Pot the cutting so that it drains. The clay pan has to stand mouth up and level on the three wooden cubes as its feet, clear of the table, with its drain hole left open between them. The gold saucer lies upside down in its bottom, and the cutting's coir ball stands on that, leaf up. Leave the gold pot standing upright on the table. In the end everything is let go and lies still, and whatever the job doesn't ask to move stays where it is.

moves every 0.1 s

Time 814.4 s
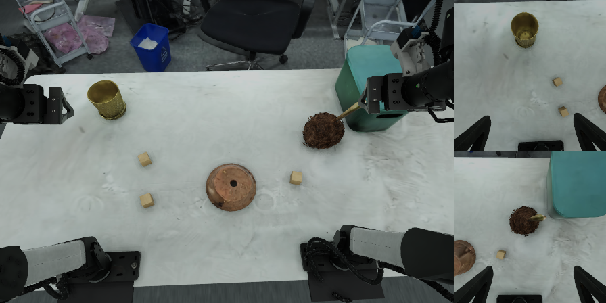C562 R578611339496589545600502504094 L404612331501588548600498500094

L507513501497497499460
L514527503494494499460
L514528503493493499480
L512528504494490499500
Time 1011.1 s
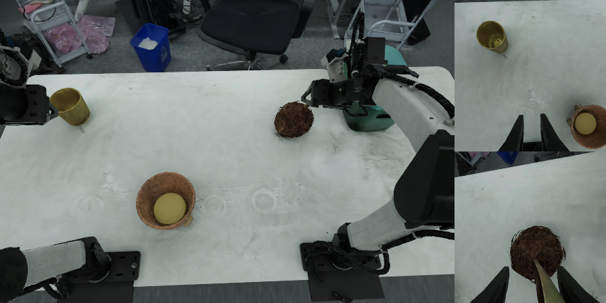C562 R555649370462581544592536514056 L404612331501588547600498500019

R501505502
R501501502
R500499502
hold
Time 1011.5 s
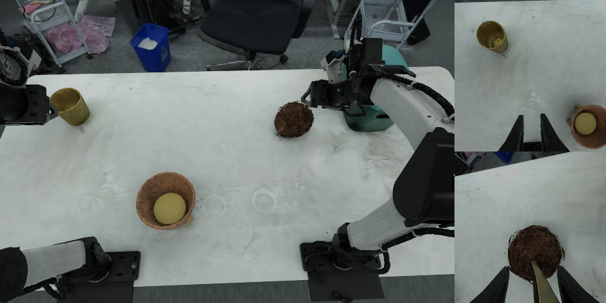C562 R555650371463582544593535512056 L404612331501588547600498500019

hold
R500498501
R500498501
R500498501
R500498501
R500498501
R500498501
R500498501
R500498501
R500498501
R500498501
R500498501
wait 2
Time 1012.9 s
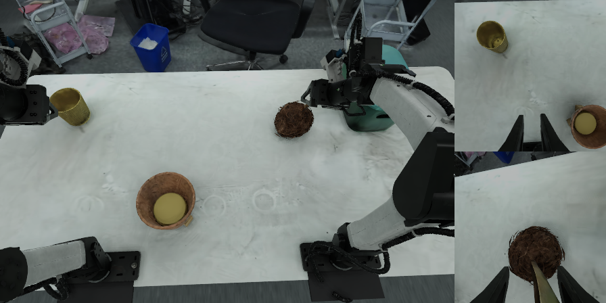C562 R555649371463582544593535512056 L404612331501588547600498500019

hold
R500500500500499500460
R500500500500500500460
R500501499500499500464
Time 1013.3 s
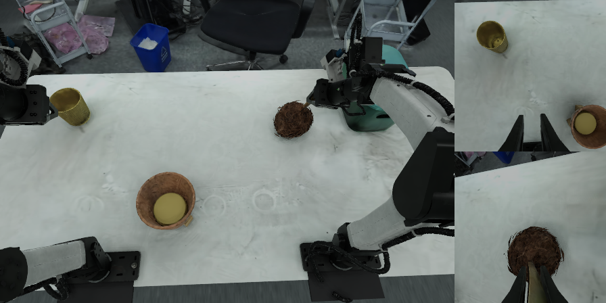C562 R555649371463582545593535512014 L404612331501588547600498500019

R500501499500499500483
R500501499500500500491
R500501499500500500494
R501501499500500500494
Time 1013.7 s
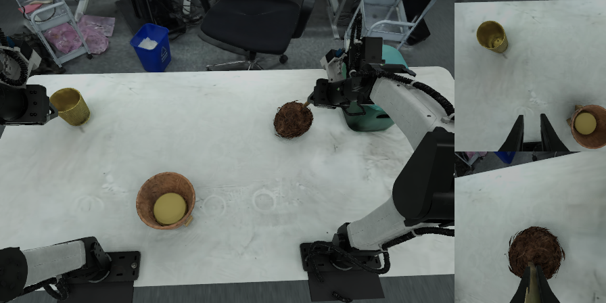C562 R555649371462581544592536512007 L404612331501588547600498500019

R501501499500500499494
R501485499
R501468499
R500445499
R497425500
R483419490503499502495
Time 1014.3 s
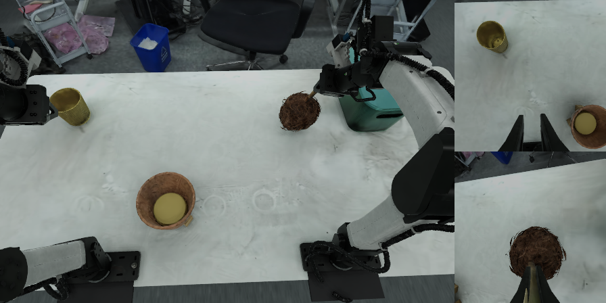C562 R556635373466583545594533511007 L404612331501588547600498500019

R470426478502498502495
R459451465498498503495
R457464458497500504495
R462467458499503504495
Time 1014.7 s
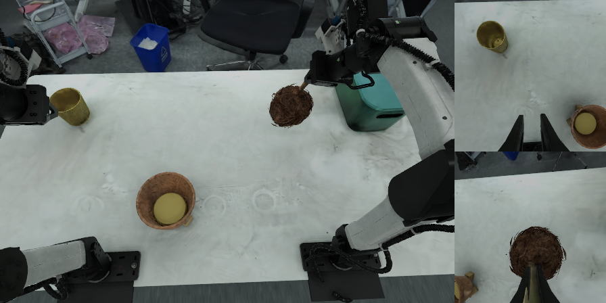C562 R544625366464585539593532515007 L404612331501588547600498500019

R476464468503504504495
R477465471506505504495
R475470471506505504495
R468473467506505503495
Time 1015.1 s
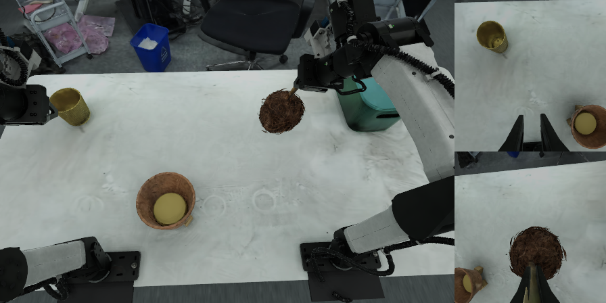C562 R535621358465585540594532515007 L404612331501588547600498500019

R473477471505504504495
R475479473505505505495
R477481474505506504495
R473481471505506504495
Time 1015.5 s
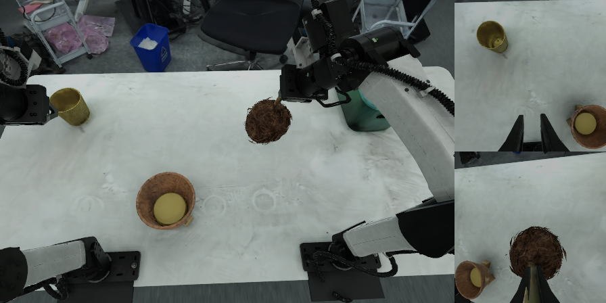C562 R525620350466586539594531516007 L404612331501588547600498500019

R477479476505505505495
R478478476506506506495
R478479475506507505495
R474480472506507504495
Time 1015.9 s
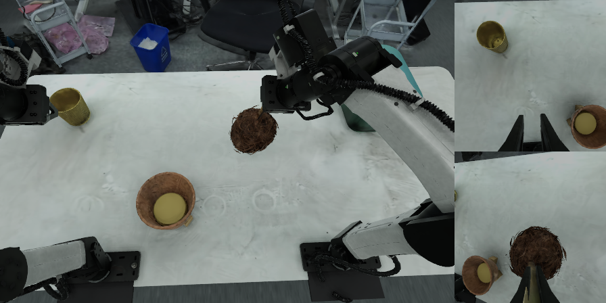C562 R515620342466586539594530517007 L404612331501588547600498500019

R479480477505506506495
R481480478505507506495
R482479479506508505495
R477478476507508505495
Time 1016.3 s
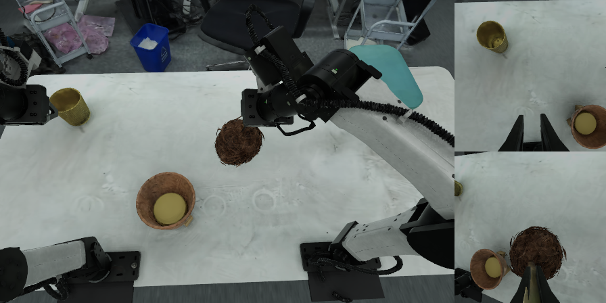C562 R505620333466586538594530518007 L404612331501588547600498500019

R480478480506507506495
R480477483505508507495
R478477486506509506495
R472476484506509505495
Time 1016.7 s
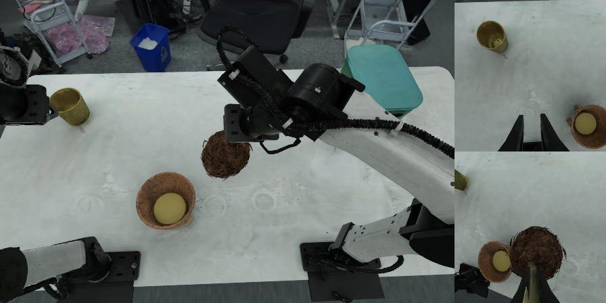C562 R497619325466586539594530518007 L404612331501588547600498500019

R475479488505507506495
R476481488505508506495
R478481487505509505495
R472479484506509505495
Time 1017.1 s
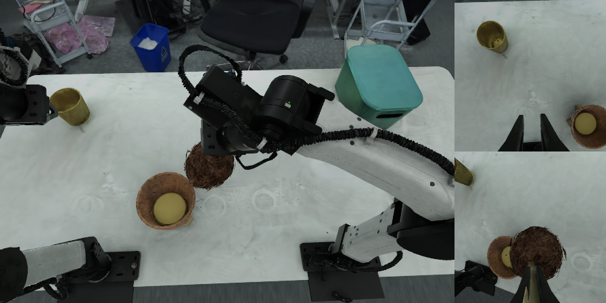C562 R487619317466586539594529518007 L404612331501588547600498500019

R476479487505507506495
R478480487505508506495
R479481488505509505495
R473480484506508505495
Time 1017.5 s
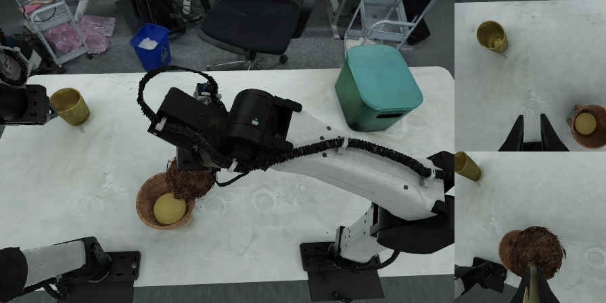C562 R477618310466585539594530518007 L404612331501588547600498500019

R480482488505507505495
R481484488505507505495
R485485491505508504495
R483485491506508504495
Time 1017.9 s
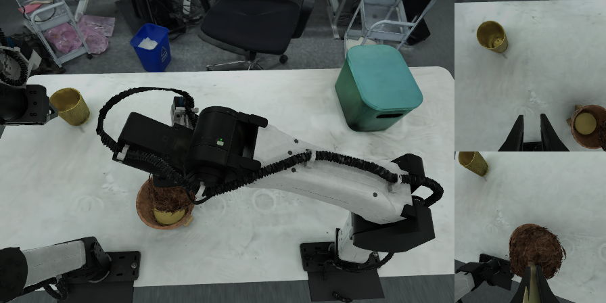C562 R469618303465585539594530518007 L404612331501588547600498500019

R488485494505507505495
R493488497505507505495
R496489500506507504495
R495489501506507504495
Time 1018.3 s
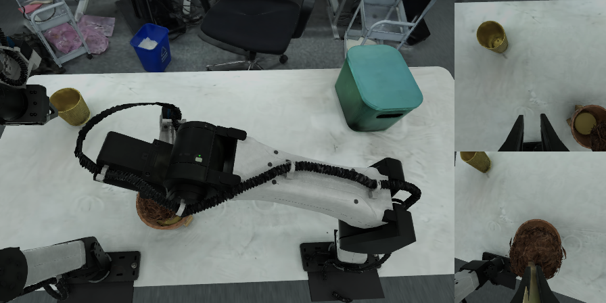C562 R465620299466585539594530517007 L404612331501588547600498500019

R493489500506506505495
R495488501505506505495
R498488503506506505495
R499488506506506506495
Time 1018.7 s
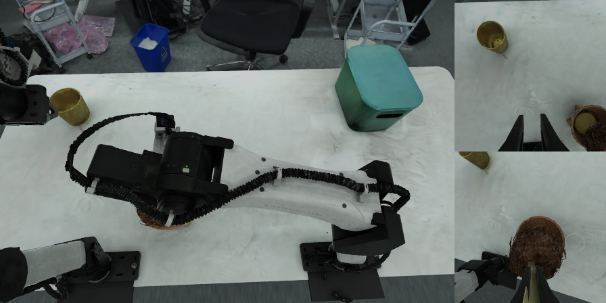C562 R463622297467586539594529516007 L404612331501588547600498500019

R500490507506506506495
R500493507506506506495
R499493506506505506495
R499487506506505507495
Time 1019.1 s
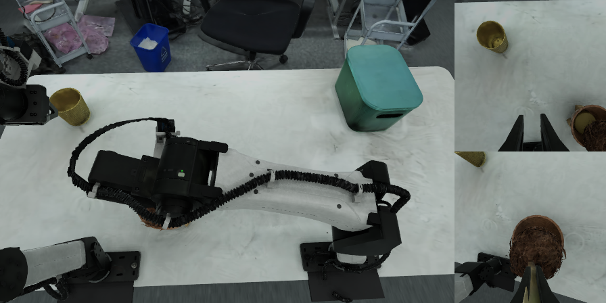C562 R463625297469587539595527516007 L404612331501588547600498500019

R499481506506505508495
R499480507506505508495
R500480507506505508495
R500480507506505508495
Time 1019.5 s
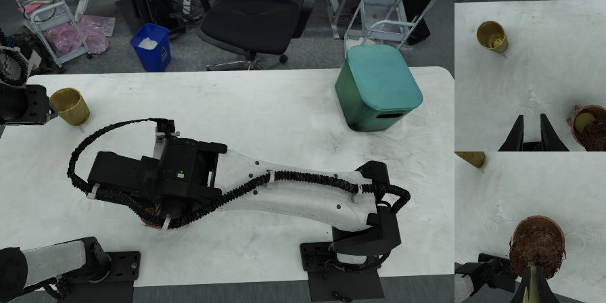C562 R462625297468586540595528515007 L404612331501588547600498500019

R500481506506504507495
R502483505505503506495
R503485503503502504495
R504488502502501503495
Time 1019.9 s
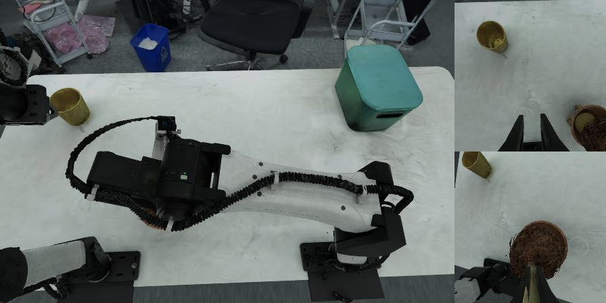C562 R462622299466583545594532513007 L404612331501588547600498500019

R503492501
R502497500
hold
R500502499
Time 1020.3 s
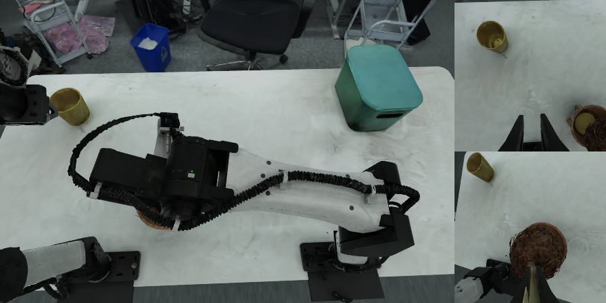C562 R462620299465582546593533513007 L404612331501588547600498500019

R500502499
R500502499
R500502499
R499502499
R500502499
R500502499
R500502500
R500502500
R500502500
R500502500
R500502500
hold
R500505499
R500508499
R499509499
R498506499
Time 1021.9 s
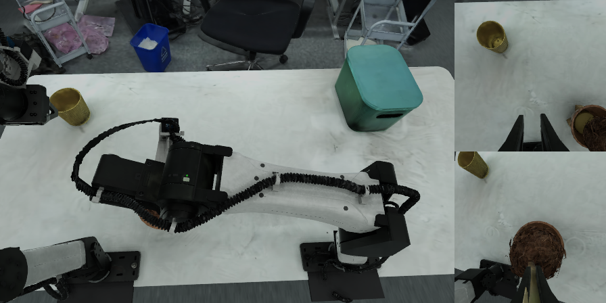C562 R463625299468583545595529513007 L404612331501588547600498500019

R497502499500500504495
R497500499500500505495
R498499498500500505495
R497498498500500505495
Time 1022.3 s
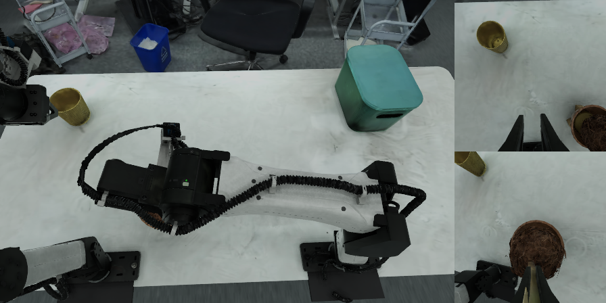C562 R463628299468583545595529513007 L404612331501588547600498500019

R497499498500500504495
R497499498500500504495
R497500498500500504495
R498500499500500504495
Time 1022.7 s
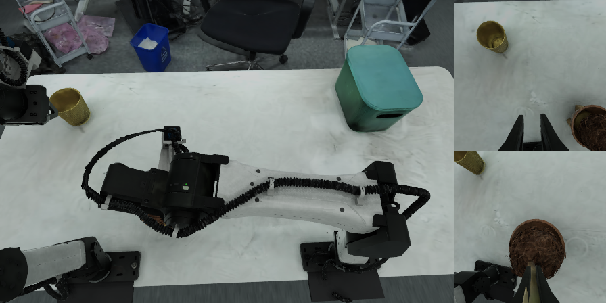C562 R463631299468583545595529514007 L404612331501588547600498500019

R498500499500500504495
R497500499500500504495
R497500499500500504495
R497500499500500504495
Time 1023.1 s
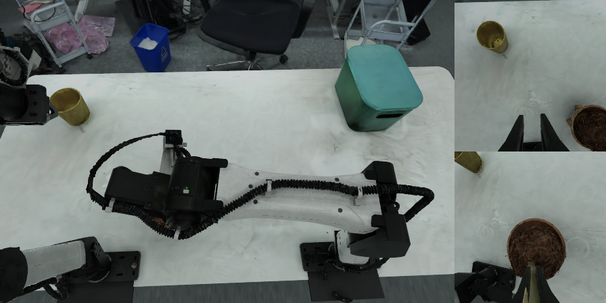C562 R463633299468583545595529514006 L404612331501588547600498500019

R498500499500500504495
R498500499500500504495
R497500499500500504495
R497500499500500504495
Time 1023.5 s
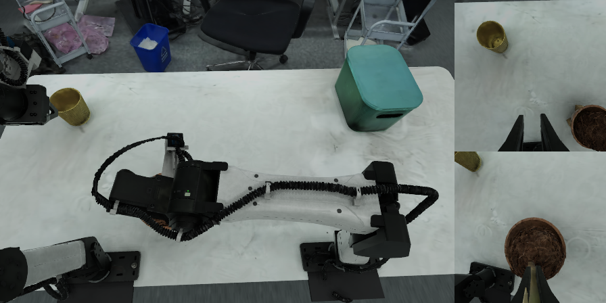C562 R464636299467583545595530514006 L404612331501588547600498500019

R497501499500500504495
R497503499500500503495
R496503499
R496503499
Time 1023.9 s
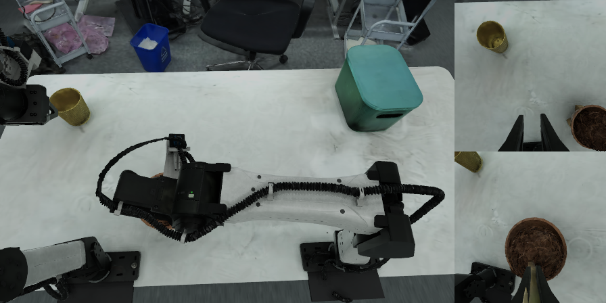C562 R464636299466582545594531514006 L404612331501588547600498500019

R496502499
R497502499
R498502499
R498502499
R498502499
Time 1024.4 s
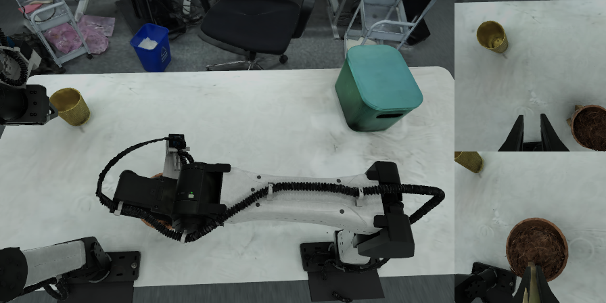C562 R463636299465582546594532514006 L404612331501588547600498500019

R498502499
R499502499
hold
hold
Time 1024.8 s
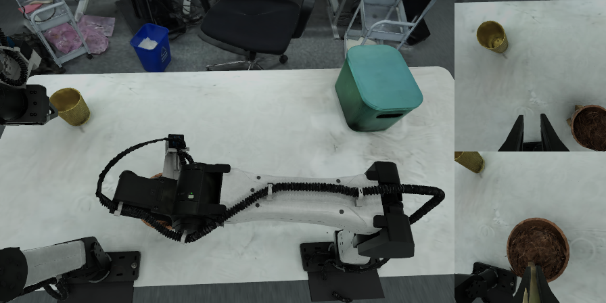C562 R463636298465582546594533514006 L404612331501588547600498500019

hold
R500501499500500500540
R500501499500500500540
R502502499500500499526
R506505500499500497500
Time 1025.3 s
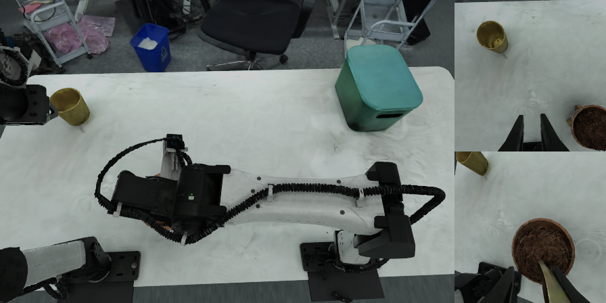C562 R461635298462580546592536514045 L404612331501588547600498500019

R507505500499500496500
R506505500499500496500
R511491492499500497500
R516478484499500497500
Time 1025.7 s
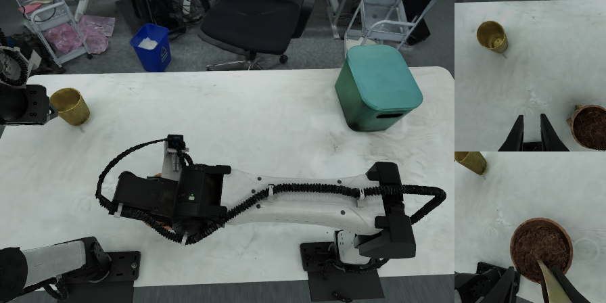C562 R462636297463581546593534513045 L404612331501588547600498500019

R522460475
R524443470
R528442472
R532450477501502496500
